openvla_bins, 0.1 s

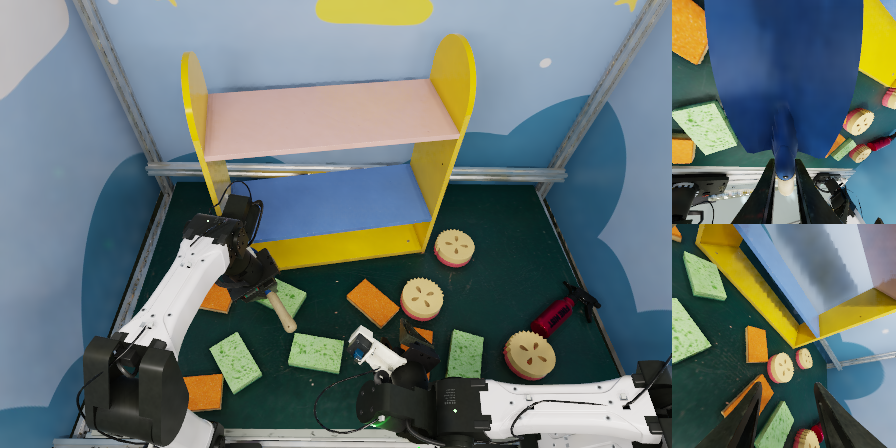R 111 203 735, -10 -51 85, 57 -74 -37, 52. L -139 138 817, 27 51 82, 83 -55 7, 19. Camera 895, 2 -62 -78

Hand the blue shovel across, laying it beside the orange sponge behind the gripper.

128 128 128 129 128 128 145 117 129 128 126 129 132 0
